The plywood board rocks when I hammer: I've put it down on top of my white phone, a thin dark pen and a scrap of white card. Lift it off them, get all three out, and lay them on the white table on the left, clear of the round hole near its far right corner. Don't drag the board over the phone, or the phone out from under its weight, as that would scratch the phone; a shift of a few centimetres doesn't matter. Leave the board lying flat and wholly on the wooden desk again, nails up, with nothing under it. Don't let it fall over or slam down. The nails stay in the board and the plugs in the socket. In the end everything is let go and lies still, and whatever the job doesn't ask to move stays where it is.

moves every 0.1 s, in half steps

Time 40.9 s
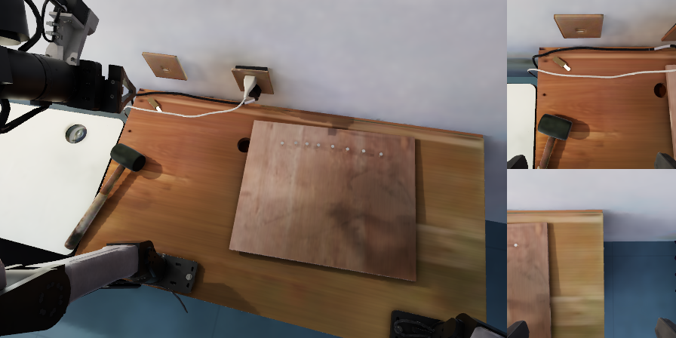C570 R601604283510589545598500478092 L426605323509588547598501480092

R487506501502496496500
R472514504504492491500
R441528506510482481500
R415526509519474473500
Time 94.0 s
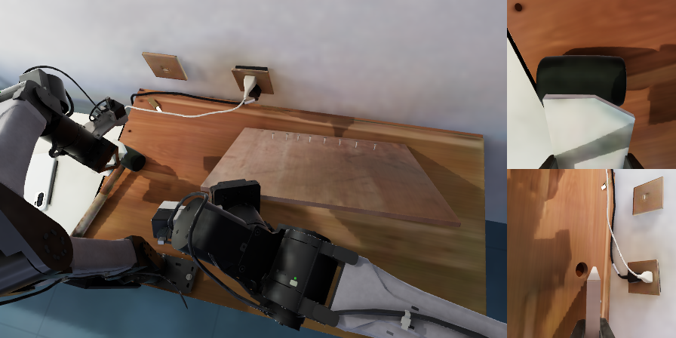C570 R473621284462565566510432572009 L398657310499600502587502451045

R538616449546538463500 L352522474493476492500
R540622457540534468500 L358534468495474491500
R536636466531528473500 L380556462496476493500
R536650470522526474500 L393570466500476496500
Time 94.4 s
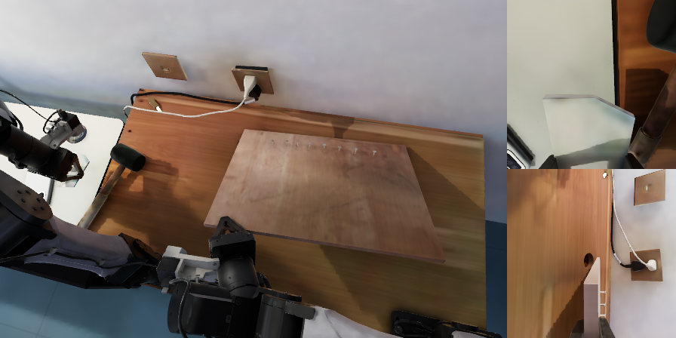C570 R471634272471554579510420559009 L373662305502600498595497469045

R537658477514522476500 L421576471503482498500
R538662481508520477500 L439576477504486500500
R541658488504518479507 L464566486504492500500
R543654491500516479500 L488562486
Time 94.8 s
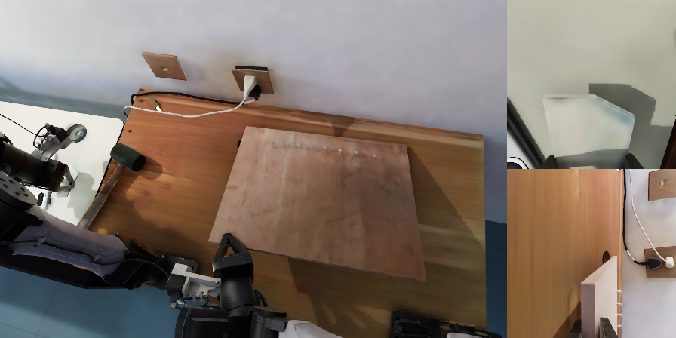C570 R470651266475549583510416553013 L361673302502600499598498479045

R546642492498514480500 L502550487
R545628495498512480507 L505538488
R546616497498512480500 L506528485
R547608498498512480500 L509524483
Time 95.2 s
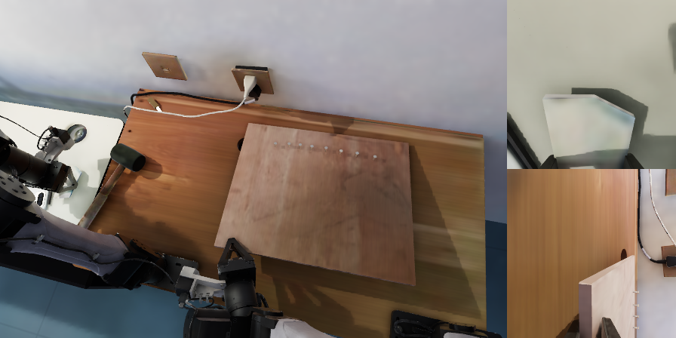C570 R470662265476549584511416553015 L359676303500600500598500479045

R547600498498510480507 L511524482499498494500
R548596500498510480500 L512522481498498492500
R548586500498510480500 L512522481498498492500
R548572500498510480500 L512516484498498492500
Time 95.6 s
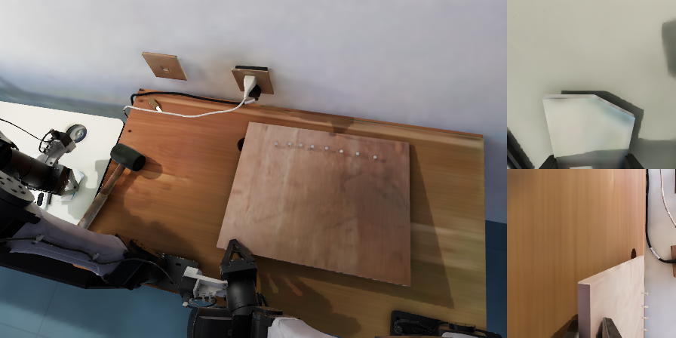C570 R470667265477549584511416553017 L360678301502600499598498480045

R548564500498510480500 L509510492
R548562500498510480500 L506504499
R549562502498510480500 L505502502
R549562502498510480500 L504500502
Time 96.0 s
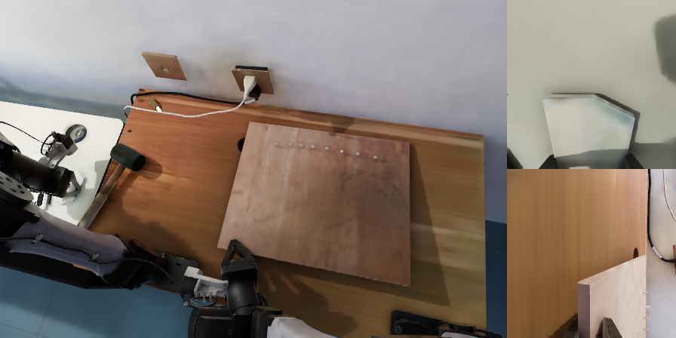C570 R470669265478550584511416553017 L361679300503600498598497480045

R547554501498508480500
R540538502500506484507
R529520502501504486500
R520508503502502487500
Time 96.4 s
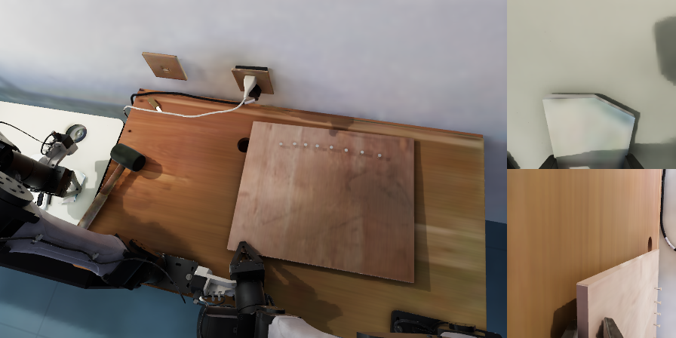C570 R474674265481552583510417554018 L361679300504600499598496480045

R514500504503502489500
R509498504504500491500
R507496505504500491500
R506496503503500494500
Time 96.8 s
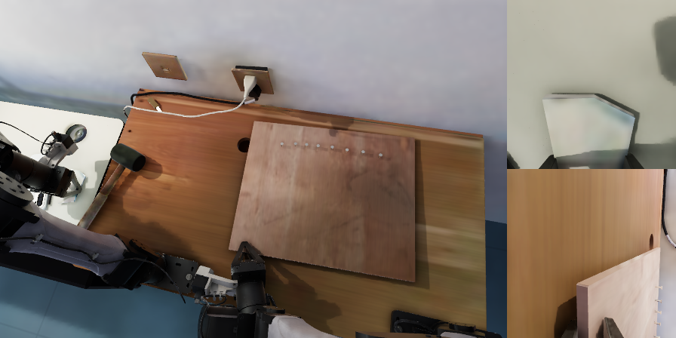C570 R475675265482552583510417554018 L361679300504600499598496480045

R506496503503500494500
R504496502503500494500
R502496503
R499496503
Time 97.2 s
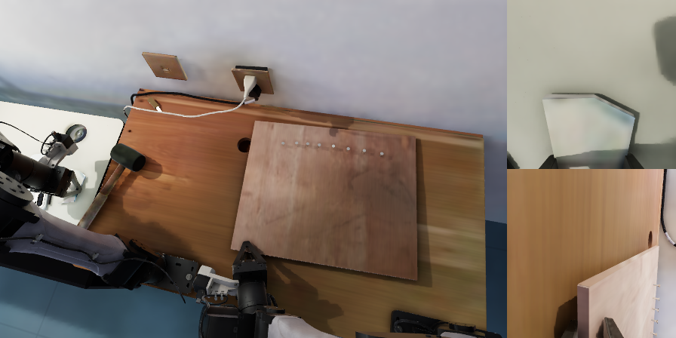C570 R476675265484552584508416553018 L361679300504600499598496480045

R497496502
R494496501
R494496501
R494496501
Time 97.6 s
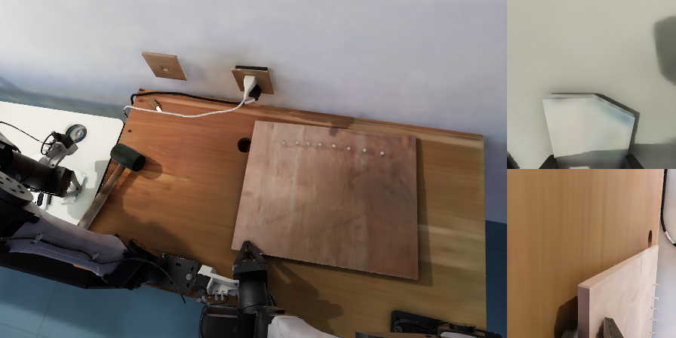C570 R476675265485552584507416553018 L361679300504600499598496480045

R494496501
R494496501
R494496501
R494494501501498502514 L500500500500500500518
R494492501501498502507 L500500500500500500518
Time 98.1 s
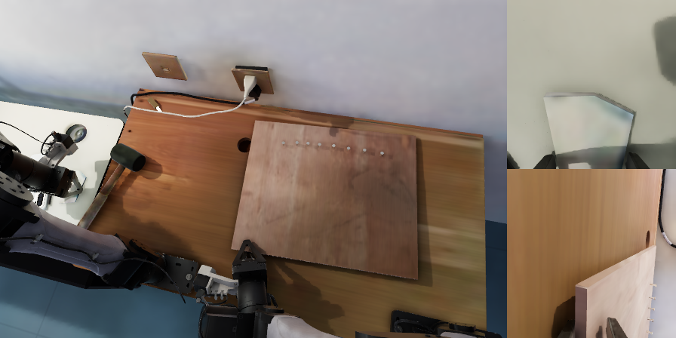C570 R476674265485551585506415552025 L361679300504600499598496480057

R495492498496500505507 L500492500500500500511
R495496491489500509500 L500482500
R494494485487500510500 L500460500
R493496479483500510500 L500440500
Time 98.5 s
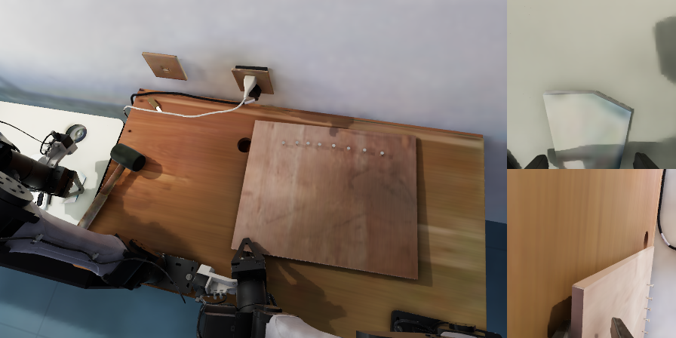C570 R476674266486552585503415552029 L361677300504600498598496480062

R492496470479500512500 L500416500
R490496462478502515500 L502400499
R488494451478502517500 L506392494
R488492447478502517500 L508394493
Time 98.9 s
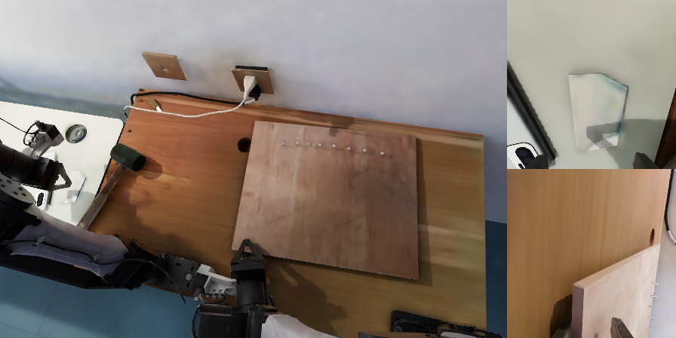C570 R476674265489555582503417556029 L359666302503600499598496480062

R488484450480500518509 L513416490
R487474452482498517509 L514434488
R486454455485498518505 L515454487
R485434458487498517500 L513462490
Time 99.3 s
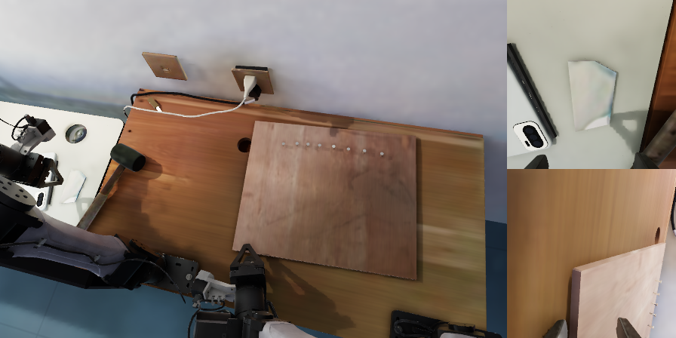C570 R476672261489559580501419559037 L360660301505600497598494480062

R483412461489500520500 L508466493
R482402464492502523500 L503468498503502505500
R486416467491502521500 L502468499504502507500
R491436468492502518500 L502468499504502507500
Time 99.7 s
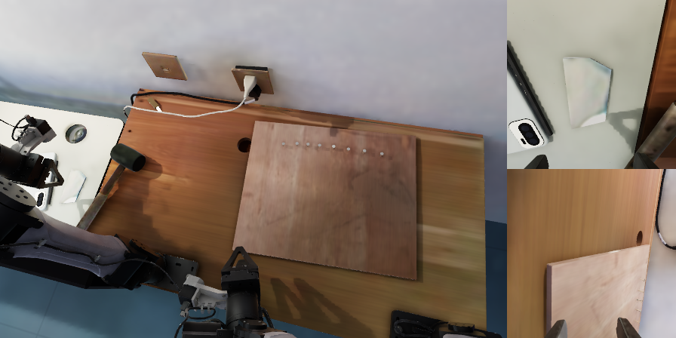C570 R474661259487559579503420560037 L361659300506600497598494480062

R496460472493502516500 L500472500504502507500
R495472475493502516500 L500482500
R493474476492502518500 L500496500
R487472477494502522500
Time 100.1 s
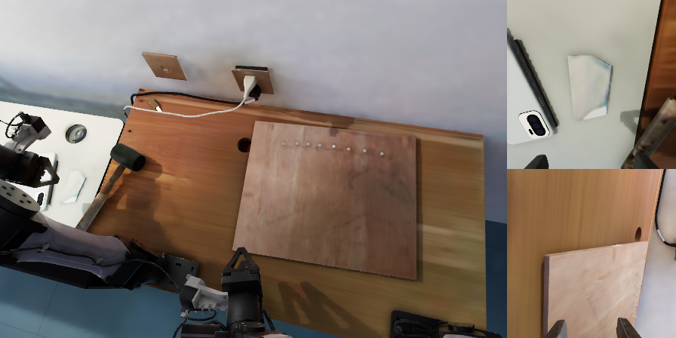C570 R476660259489560579501420560037 L361656300503600499598497480062

R485472478494502522500
R485472478493502525500
R486474480494500522500
R490482487495500516500
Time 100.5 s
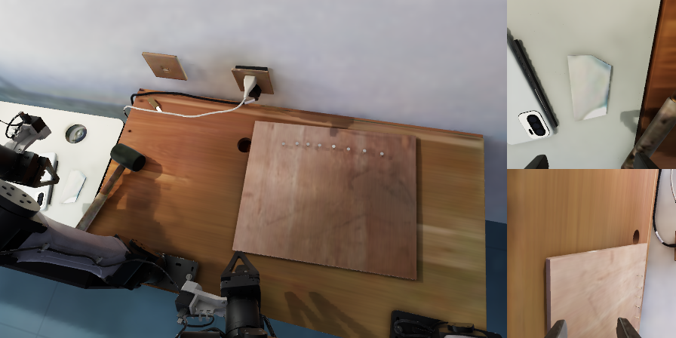C570 R474657256485560578507422562037 L361656300503600499598497480062

R494496494498502508500
R499508498
R500510500
R500510500
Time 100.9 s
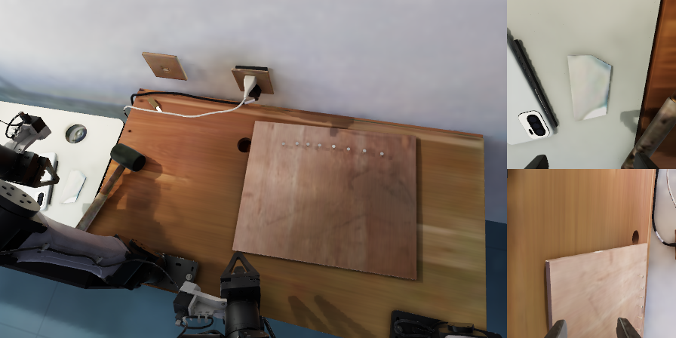C570 R474656256484561578510423562037 L361656300503600499598497480062

R500510500
R500508500
R500508500
R500508500
R500508500
R500508500
R500508500
R500508500
R501506502
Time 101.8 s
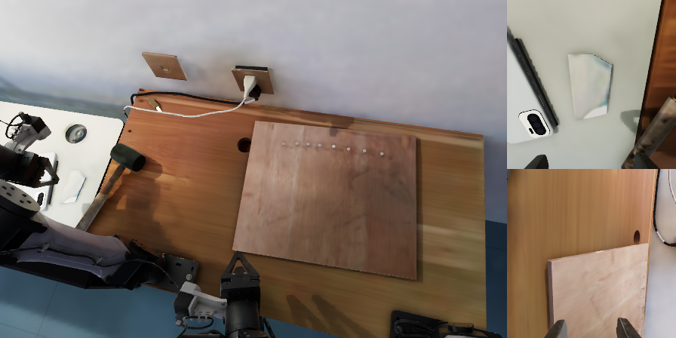C570 R474657256484561578509423563037 L361656300503600499598497480062

hold
hold
hold
hold
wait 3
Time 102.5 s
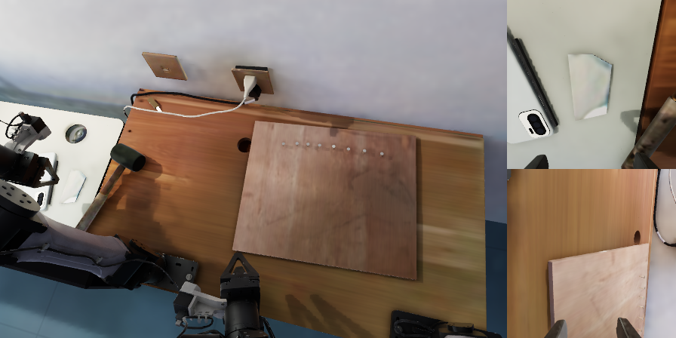C570 R474657256484561578510423563037 L361656300503600499598497480062

hold
hold
hold
hold
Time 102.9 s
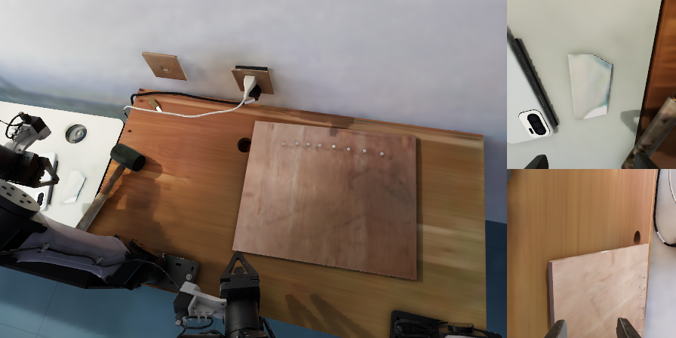C570 R474657256484561578510423563037 L361656300503600499598497480062

hold
hold
